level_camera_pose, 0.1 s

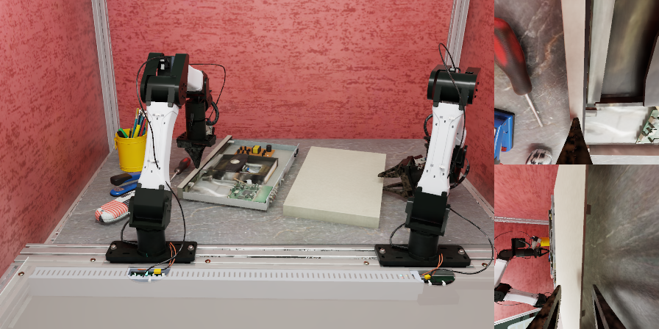R 386 612 1274, -78 36 51, 38 92 -8, 39. L -149 596 1361, 0 100 0, 95 0 -30, 0. Camera 651, 0 40 92, 100 0 0
R596653569422536551538592492039 L463649590500600500595500470000

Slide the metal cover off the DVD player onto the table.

R596656566421538548536592487040 L463651589500600498595500470000
